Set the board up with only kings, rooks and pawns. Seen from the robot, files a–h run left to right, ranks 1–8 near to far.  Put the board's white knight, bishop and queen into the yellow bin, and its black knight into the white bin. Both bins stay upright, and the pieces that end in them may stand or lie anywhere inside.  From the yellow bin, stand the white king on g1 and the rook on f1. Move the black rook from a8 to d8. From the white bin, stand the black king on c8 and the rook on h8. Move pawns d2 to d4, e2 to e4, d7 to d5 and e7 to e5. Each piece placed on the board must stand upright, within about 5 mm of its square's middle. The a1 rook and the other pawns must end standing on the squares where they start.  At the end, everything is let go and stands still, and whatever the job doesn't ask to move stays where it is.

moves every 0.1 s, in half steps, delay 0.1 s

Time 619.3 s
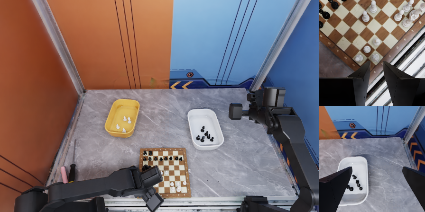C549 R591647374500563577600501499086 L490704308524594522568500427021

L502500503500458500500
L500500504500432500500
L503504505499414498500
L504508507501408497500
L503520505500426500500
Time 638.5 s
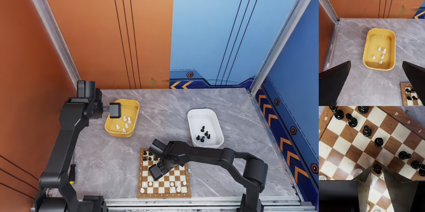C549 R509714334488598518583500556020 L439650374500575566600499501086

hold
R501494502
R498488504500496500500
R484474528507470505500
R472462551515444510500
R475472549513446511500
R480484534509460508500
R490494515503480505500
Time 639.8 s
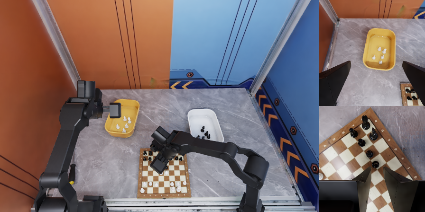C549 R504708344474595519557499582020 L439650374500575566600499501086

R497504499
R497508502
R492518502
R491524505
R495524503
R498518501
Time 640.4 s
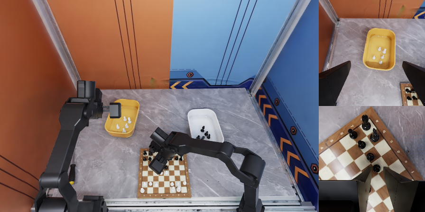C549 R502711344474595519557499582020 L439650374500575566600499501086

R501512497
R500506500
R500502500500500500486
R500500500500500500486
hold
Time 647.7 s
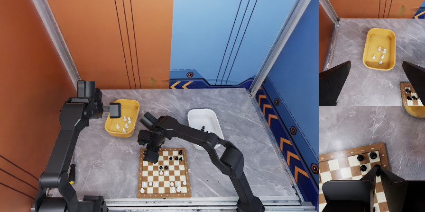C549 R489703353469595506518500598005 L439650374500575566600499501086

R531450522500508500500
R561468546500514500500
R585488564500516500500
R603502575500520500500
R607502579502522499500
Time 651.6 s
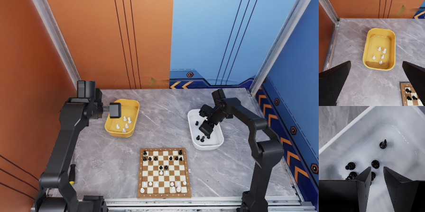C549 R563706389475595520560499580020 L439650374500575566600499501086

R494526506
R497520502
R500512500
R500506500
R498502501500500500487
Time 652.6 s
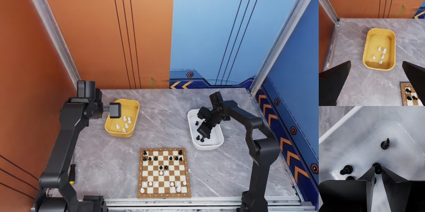C549 R562711389475595519561500580010 L439650374500575566600499501086

R493444495
R482416489
R452414472
R426430459
R402460446
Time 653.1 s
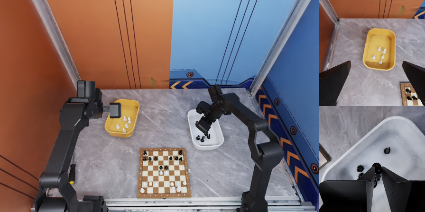C549 R555696386476595519560499580010 L439650374500575566600499501086

R392484440499500503500
R386500434
R384500435
R384496435
R385496437
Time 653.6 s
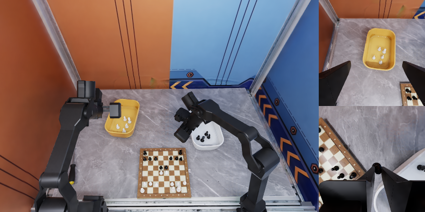C549 R528692371475595519560500580010 L439650374500575566600499501086

R384502435
R385512437498502501500
R400534447
R414554455
R449548476
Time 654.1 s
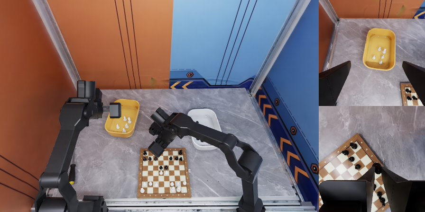C549 R501697355475595519560500580010 L439650374500575566600499501086

R473532485
R494514497
R498504501
hold
hold
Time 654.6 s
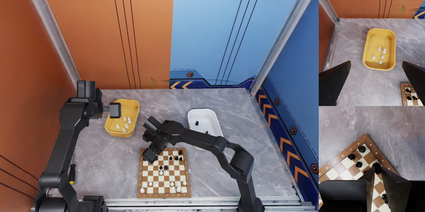C549 R495703353475595520560499580010 L439650374500575566600499501086

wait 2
R498504501
R500510500
R502520499
R501526502
R501524502
R500520500
R499512498
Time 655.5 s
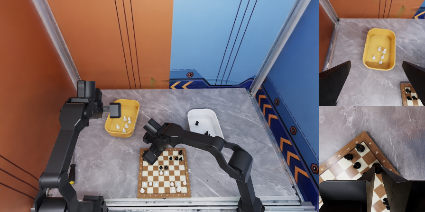C549 R496707353475595520560499580010 L439650374500575566600499501086

R502508499
R500502500498500501511
R501500502498500501511
R500486500500500500507
R502474499
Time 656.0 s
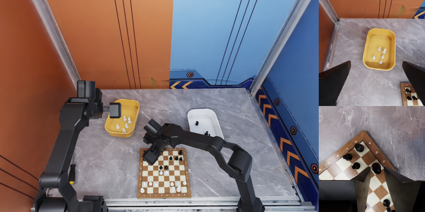C549 R496708353475595519560500580021 L439650374500575566600499501086

R500466500
R502466499
R489480497
R478492499
R453508495
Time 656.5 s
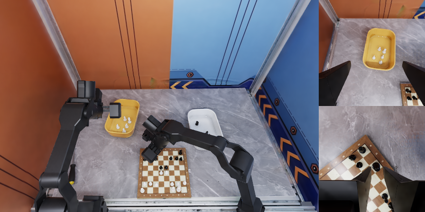C549 R494702353475595519560499580020 L439650374500575566600499501086

R433524492
R446526494
R467522498
R488510500
R496504500
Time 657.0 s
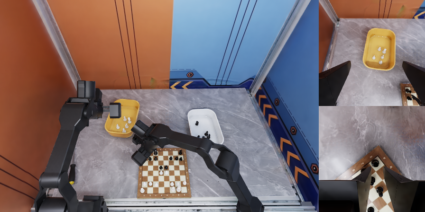C549 R484707351475595519560499580020 L439650374500575566600499501086

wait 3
R496502500
R497506502
R493512504
R491518505
R493518504
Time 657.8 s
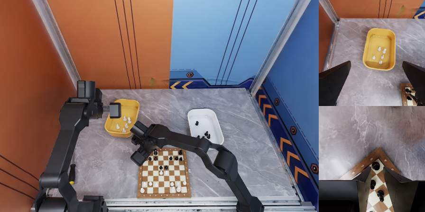C549 R482709352475595519560499580020 L439650374500575566600499501086

R497514502
R498508501
hold
R500502500498500501487
R502502499498500501487
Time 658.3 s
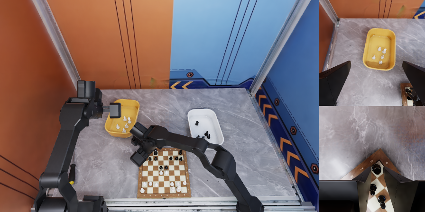C549 R482711352475595519560499580015 L439650374500575566600499501086

hold
hold
R501488497
R501472497
R508440498500498500500
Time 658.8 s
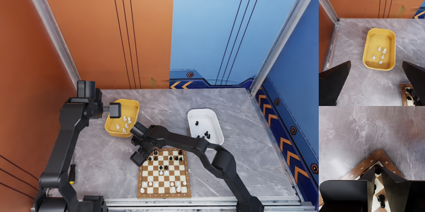C549 R482710352475595519560499580008 L439650374500575566600499501086

R514412501501496502500
R545430502501484502500
R575460503502472499500
R588492505502466499500
R583506503502468499500
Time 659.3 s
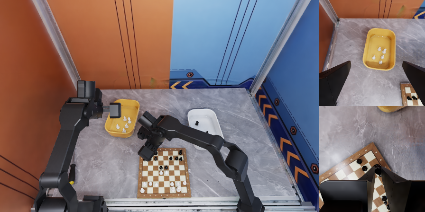C549 R493696353473595516550499587008 L439650374500575566600499501086

R552536502502480499500
R524558502500490500500
R504552500
R500534500
R498514501
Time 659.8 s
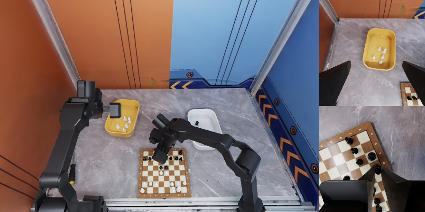C549 R502705353471595512538500592008 L439650374500575566600499501086

R500506500
hold
hold
R499504498
R499510498
R499518498
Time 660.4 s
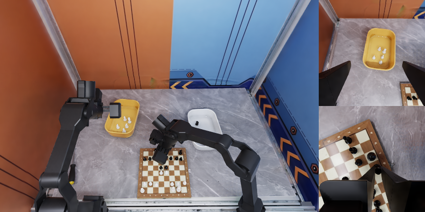C549 R502707353471595512538500593008 L439650374500575566600499501086

R500526500
R500522500
R500518500
R500510500
R500506500
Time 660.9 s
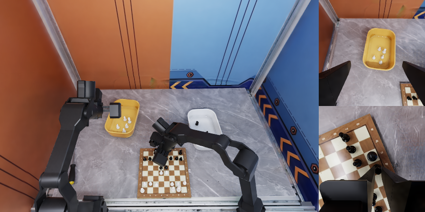C549 R502711353471595512538500593008 L439650374500575566600499501086

R500502500500500500512
R502502499500502500512
R502494499500502500508
R502486499
R526454506502510503500
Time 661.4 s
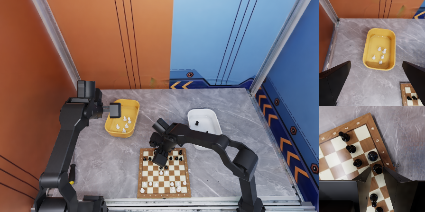C549 R502711352471595512538500592020 L439650374500575566600499501086

R551428512503518505500
R593412521505534509540
R623406526507546512540
R640408531508554514540
R642408531510556513530
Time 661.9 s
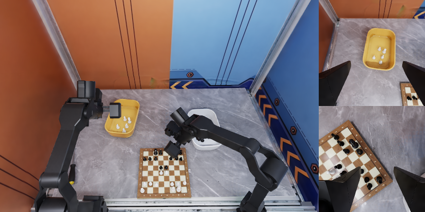C549 R521692357469592524560499580062 L439650374500575566600499501086

R644408530511556512516
R643404529513554511500
R644404530515554510500
R646404529516554507500
R644406530517556506500
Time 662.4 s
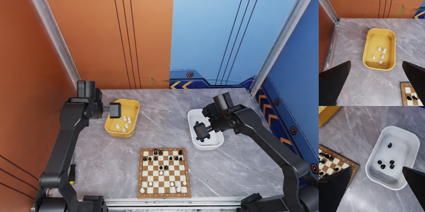C549 R556668366477585547590500543086 L439650374500575566600499501086

R646410529516556504500
R631438527515548503500
R617462523514544501500
R571484515510528501500
R538494506505514501500
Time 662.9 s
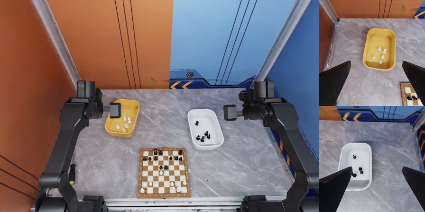C549 R588652373499577563600499503086 L439650374500575566600499501086

R513500502
R504502500
hold
hold
hold
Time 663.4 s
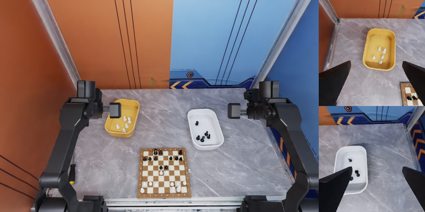C549 R591652373501576565600500499086 L439650374500575566600499501086

hold
hold
hold
hold
hold
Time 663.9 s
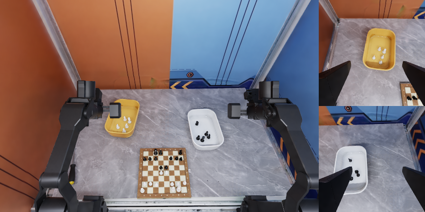C549 R591652373501576565600500499086 L439650374500575566600499501086

hold
hold
hold
hold
hold
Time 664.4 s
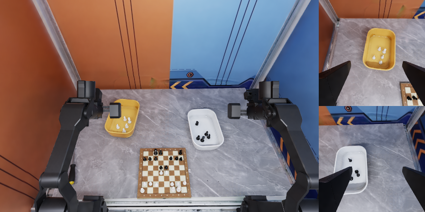C549 R591652373501576565600500499086 L439650374500575566600499501086

done
